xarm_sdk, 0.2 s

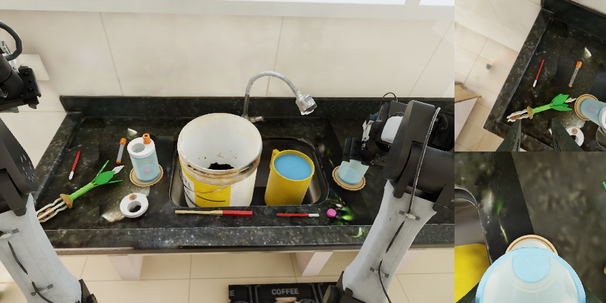R 446 -443 91, 49 -14 -86, -31 -95 -2, 75. L 423 433 301, 44 21 -88, 43 -90 0, 34. Camera -120 6 702, 70 -6 -71, -4 -100 4
right.set_servo_cartesian([445.6, -443.2, 91.2, -178.9, -30.6, -18.3])
right.set_gripper_position(691)
left.set_servo_cartesian([423.4, 433.3, 300.7, -179.9, -28.9, 25.5])
left.set_gripper_position(310)

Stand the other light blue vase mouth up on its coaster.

right.set_servo_cartesian([443.1, -442.2, 90.3, -179.2, -29.7, -18.5])
right.set_gripper_position(641)
left.set_servo_cartesian([423.5, 433.2, 300.6, -179.9, -28.9, 25.5])
left.set_gripper_position(313)
